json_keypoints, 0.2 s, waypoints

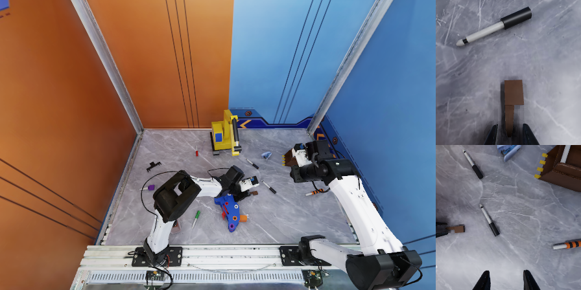R 267 -274 219, 47 6 -88, 14 -99 0, 30. L 278 -98 19, 14 -70 -70, -98 -20 0, 24. Camera -128 55 874, 65 0 -76, 0 -100 0
{"right": {"points": [211.0, -281.4, 324.4, 263.6, -248.9, 218.5, 270.4, -298.7, 218.6]}, "left": {"points": [261.0, -14.9, 103.2, 256.5, -102.7, 18.6, 299.2, -94.0, 18.6]}}

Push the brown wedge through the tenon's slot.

{"right": {"points": [210.9, -281.4, 324.4, 263.5, -248.7, 218.5, 270.4, -299.0, 218.6]}, "left": {"points": [265.0, -25.2, 100.5, 262.3, -112.9, 15.8, 304.3, -103.5, 15.8]}}
